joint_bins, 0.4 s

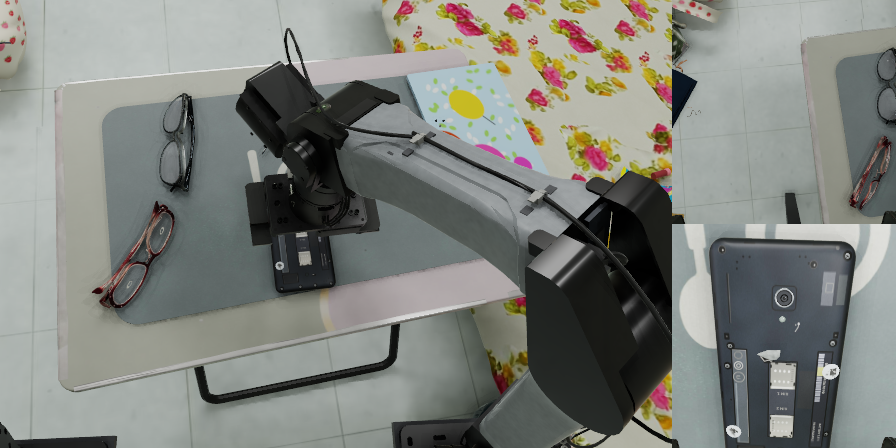R joints 38 101 70 -55 1 31, 262 -58 61, 8 3 -100, 13 -99 -2, 92. L joints 14 77 98 -83 7 10, 277 307 305, 48 -1 -88, 3 -100 3, 92. Camera -9 0 714, 38 -13 -92, -5 -99 12

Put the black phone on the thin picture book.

129 130 126 132 132 130 255 128 128 128 128 128 128 255
